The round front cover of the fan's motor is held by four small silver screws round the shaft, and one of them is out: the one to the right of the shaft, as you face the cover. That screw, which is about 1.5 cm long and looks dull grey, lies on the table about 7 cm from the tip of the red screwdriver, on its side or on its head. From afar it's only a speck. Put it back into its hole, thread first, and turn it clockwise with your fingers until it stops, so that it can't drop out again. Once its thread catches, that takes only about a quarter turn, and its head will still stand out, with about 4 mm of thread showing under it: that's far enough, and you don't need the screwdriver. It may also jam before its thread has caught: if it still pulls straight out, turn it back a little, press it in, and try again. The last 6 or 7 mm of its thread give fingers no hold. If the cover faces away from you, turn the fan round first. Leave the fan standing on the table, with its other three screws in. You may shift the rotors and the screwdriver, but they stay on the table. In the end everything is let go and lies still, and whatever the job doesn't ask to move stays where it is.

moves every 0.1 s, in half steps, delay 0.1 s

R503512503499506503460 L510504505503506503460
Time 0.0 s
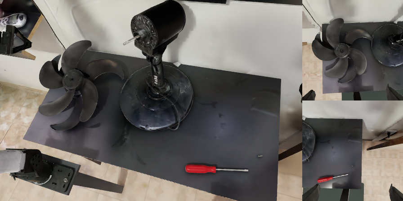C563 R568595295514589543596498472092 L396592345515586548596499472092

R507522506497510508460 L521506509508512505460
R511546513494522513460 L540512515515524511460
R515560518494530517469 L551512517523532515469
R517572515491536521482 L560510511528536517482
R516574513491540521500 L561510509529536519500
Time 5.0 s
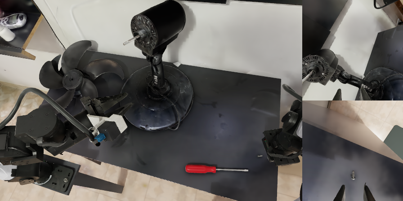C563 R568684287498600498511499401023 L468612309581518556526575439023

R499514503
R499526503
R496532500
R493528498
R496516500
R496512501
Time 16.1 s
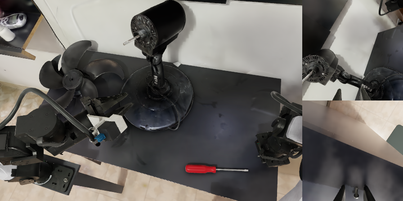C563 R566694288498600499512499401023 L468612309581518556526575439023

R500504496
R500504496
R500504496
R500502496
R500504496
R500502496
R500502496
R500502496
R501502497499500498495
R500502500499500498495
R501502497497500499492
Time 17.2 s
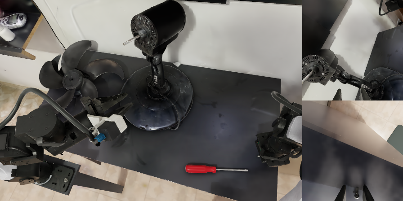C563 R566694288497600499512500401020 L468612309581518556526575439023

R499502498497500499492
R499502498498500501493
R499502496498500501495
R498502494498500501495
R496502495498500501495
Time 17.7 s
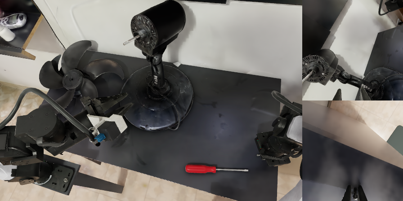C563 R566694288498600499512500401005 L468612309581518556526575439023

R496502495
R496502495
R496502495
R496502495
R496502495498500501506
R496502495
R496502495
R496480501
R498458505
R493420531509498501500
R494384567522496496500
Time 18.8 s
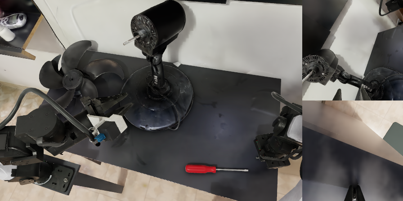C563 R565693285495600494512494401003 L468612309581518556526575439023

R482366597535494497500
R462368607541494501500
R440382600540494508500
R423388596542492514500
R413392596541490518500
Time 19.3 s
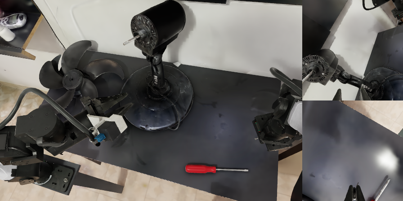C563 R560673299496600509518509402003 L468612309581518556526575439023

R404392590542490520500
R396392585542488525500
R388392577539488528500
R384392571537486531500
R380390566537484531500
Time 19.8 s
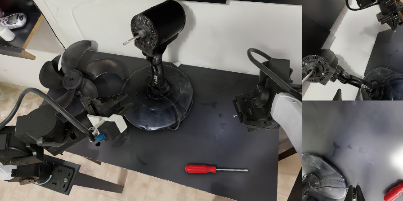C563 R542659313484595527525530408003 L468612309581518556526575439023

R374388557538482532500
R371384550536482533500
R370380535533480535500
R369378527531478537500
R369376516530478538500
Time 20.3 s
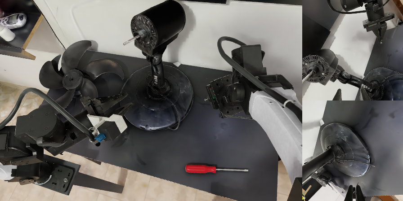C563 R520646322465585539530549418003 L468612309581518556526575439023

R367374504528476539500
R368372491523474538500
R369370482523474536500
R371370470521474537500
R373372459518474536500
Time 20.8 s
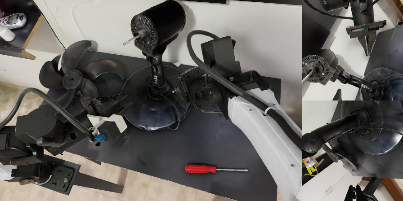C563 R496632323445573541531564429003 L468612309581518556526575439023

R403392460516480530500
R436412467511488524500
R460428475509492518500
R468436478508494514500
R469436480509492513500
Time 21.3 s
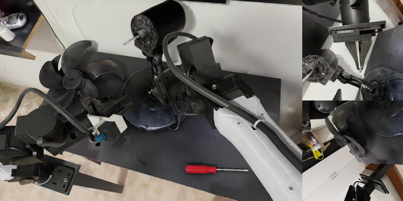C563 R483624319434565538530569434003 L468612309581518556526575439023

R469434480511492513500
R471432479514492514500
R471432481514494514500
R478436483511494513500
R483444485511494511500
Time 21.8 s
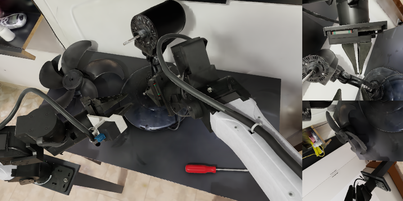C563 R480622317432563538529570435003 L468612309581518556526575439023

R486448486510494509500
R486448486510494509500
R486448486510494509500
R486448486510494509500
R489452487508496510500
R492468490505496507500
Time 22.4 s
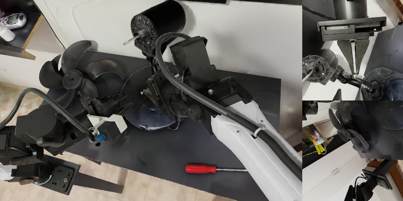C563 R478618316431561539528573437003 L468612309581518556526575439023

R496488495
hold
R499504498
R500504500
hold
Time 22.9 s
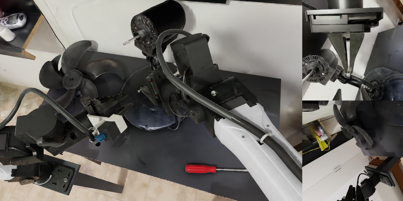C563 R478614315428558539527574439003 L468612309581518556526575439023

hold
R501504502
R501504502
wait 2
R500504500
R501504502 L508498505
R500504500 L514498509
L518496514
L514488509
L513480512
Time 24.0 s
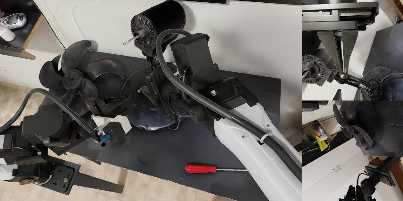C563 R478614315428558539527574439003 L470614309580520556524575439023

L515474516502502493500
L518472519502502495500
L521470516502502495500
L519470510504502494500
L514472508504502494500
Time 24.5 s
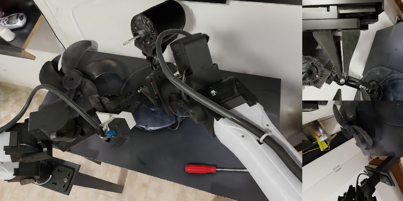C563 R478614315429558539527574439003 L472615311580520556524575438023

L507474508504502494500
L507474508502500495500
L507474508
L507474506
L504480505
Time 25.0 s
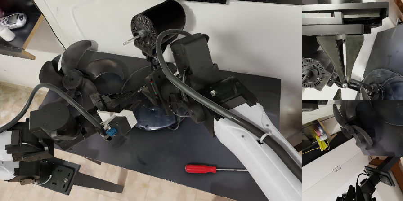C563 R478614315428558539527574439003 L473613312581519556525575439023

L501490504
hold
hold
hold
hold
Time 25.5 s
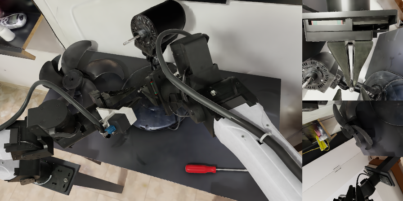C563 R478614315428558539527574439003 L473611312581517556526575439023

hold
L503502501
L506504504
L507506508
L509506507
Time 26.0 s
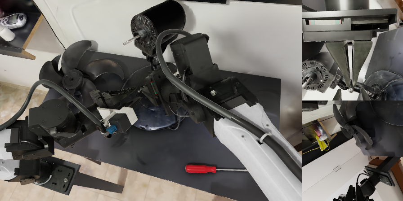C563 R478614315428558539527574439003 L473612313581518556525575439023

L508498503
L505496502
L503494501
L503494501
L503494501
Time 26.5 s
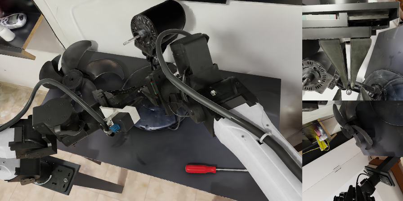C563 R478614315428558539527574439003 L474613313581519556525575439023

L503494501
hold
hold
hold
hold
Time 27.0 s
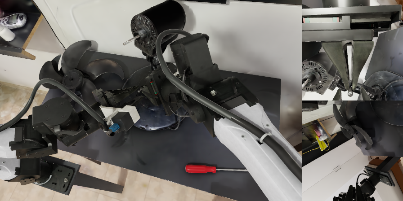C563 R478614315428558539527574439003 L475612313581518556526575439023

L500500500502500499494
L500500500502500499494
L499504498501500502489
L497506499499500503490
L497506499499500503493
L498502501500500500495
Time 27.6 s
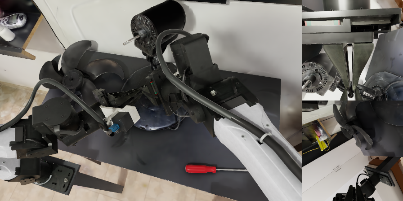C563 R478614315429558539527574439003 L475612313581517556526575439007

L498502501500500500495
L498502501500500500495
L498502501500500500504
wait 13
R500500500500500500528
R500500500500500500528
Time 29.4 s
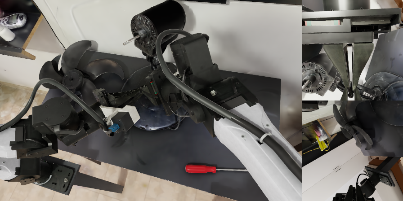C563 R478615315429558539527574439009 L475612313581517555526575439007

R500500500500500500514
hold
R503498501 L491498493493498498500
R506498500 L482496488487494494500
R513494499 L479494491475488486500
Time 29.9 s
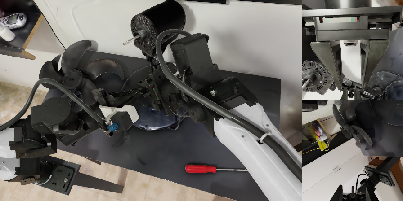C563 R478615315429559539527574438029 L474611313581517556526575439007

R519488499 L480496497464482479500
R520482497 L485500501457478478500
R523472498 L489494504455476472500
R520466497506498504500 L493480509455474466500
R520458497508498505500 L495468510455472462500
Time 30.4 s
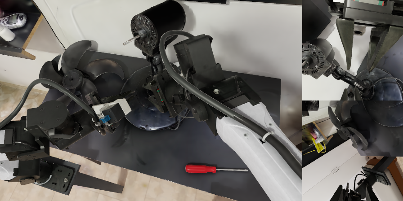C563 R480617314431562536529571435029 L469614314576523561539559429007

R520450497511498506500 L500460511456472459500
R521446498511498506500 L500460511458472458500
R519444499513498506500 L500464511458470458500
R517442500513498506500 L500468511458470458500
R516440498514498508500 L502468512460470457500
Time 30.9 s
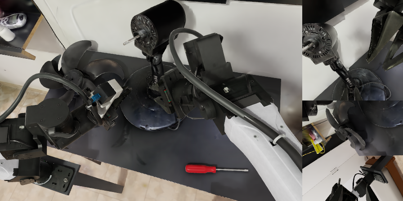C563 R484616313431563536530569434029 L467612316570525567560531426007

R518438497514498508500 L502472512460470457500
R518440497514498508500 L502472512463470459500
R518440497514496508500 L502472510463470459500
R516442496513496506500 L502472510464470456500
R516442496513496506500 L502470512466470455500
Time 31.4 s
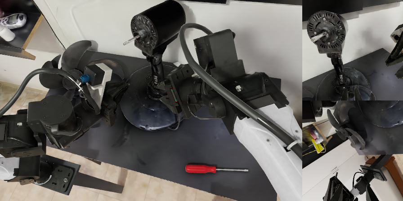C563 R488613311431563536529569434029 L466610318562527573576500435007

R516440496514498508500 L502472512466468455500
R518440495514498508500 L502472510468468455500
R517442494514498508500 L502472510469468454500
R517442494514498508500 L502470510471468453500
R516442492513498506500 L502472512471468453500
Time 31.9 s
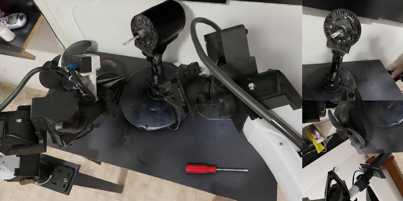C563 R491610310431563535529569434029 L465608321555528579583470453007

R516442492513498506500 L502470512473468452500
R514442492516498507500 L502470512473468452500
R514444492516498507500 L502470512475468452500
R515446490513496506500 L504470511476468449500
R515446490513496506500 L502472512477466451500
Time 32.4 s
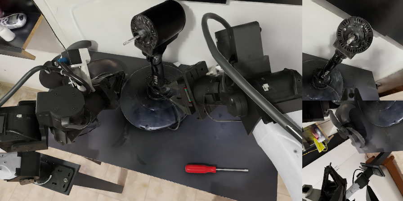C563 R495607308431563536529569434029 L465605323547529584578443476007

R514444492513498506500 L503474514479466450500
R513444491514498508500 L506472515481466450500
R513444489514498508500 L506472517481468450500
R515446488514498508500 L507472519481468450500
R512446487513498506500 L508474521482468449500
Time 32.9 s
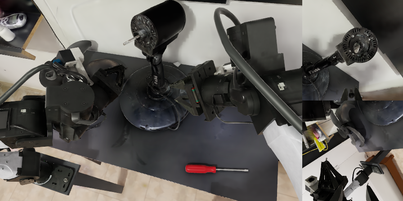C563 R498604306431563536529569434029 L465603326539529588562422498007

R512446487515498505500 L509476522484466448500
R512446487515498505500 L511480530484466448500
R514446486513498506500 L513480534484466448500
R512446487514498508500 L518484540485468450500
R511448489516498507500 L523488543486470454500
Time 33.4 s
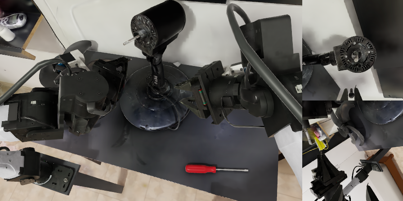C563 R500601303431563536529569434029 L468601330531529591535408517007

R506452489513498506500 L521492537488476464500
R505456492513498506500 L520494531491482471500
R504458494513498506500 L516492526494486479500
R504460494513498506500 L518494523496490484500
R502460495513498506500 L519494521498494488500
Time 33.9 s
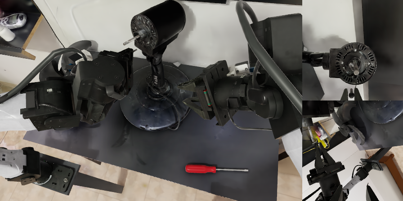C563 R501599302430562536528570435029 L471602336525530592516405527007

R502460495513498506500 L520494518496496489500
R502460495512498504500 L524494517496496489500
R504460494510498505500 L525494516496496489500
R502462495513498506500 L522496513496498491500
R500470496510498505500 L516496509498498494500
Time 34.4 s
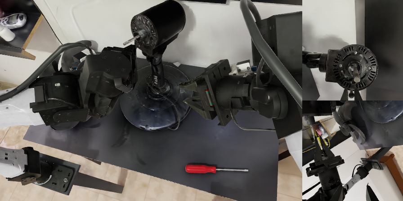C563 R502597302430561537528571436029 L472603339523531592511405529007

R500478496508500503500 L515492505
R500482500506500504500 L515490505
R500484500 L514490503
R500486500 L512490504
R501490502 L510496503
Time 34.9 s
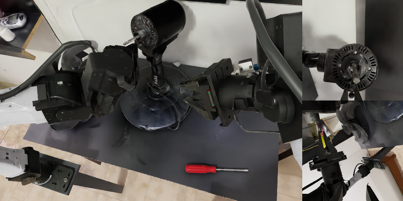C563 R502595301428559538527573438029 L474602340523531592509405529007

R501494502 L505500502
hold
hold
hold
hold
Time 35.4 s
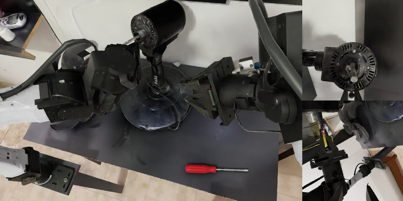C563 R502594301428558539527574439029 L475602340523531592508405530007

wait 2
L507502506
L513506512498498501500
L510506509
L510506509498498501500
L510502509498498501500
L511502511498496501500
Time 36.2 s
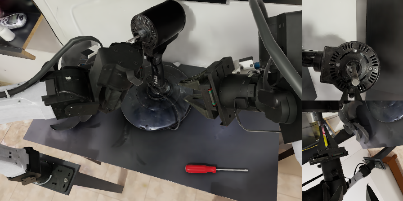C563 R502594301428558539527574439029 L476603342522532592509405531007

L512506510
L511506511498496501500
L511506511
L507502508
L502500506
